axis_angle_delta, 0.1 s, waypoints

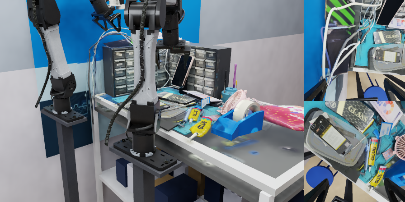R 294 -71 196, 22 11 -97, 58 -82 4, 93. L 285 270 312, 49 -2 -87, -3 -100 1, 93. Camera -499 -768 405, 67 68 -31, 71 -70 0

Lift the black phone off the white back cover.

right position: 0.6 3.2 -2.1; rotation: -0.21 0.13 0.97 9.1
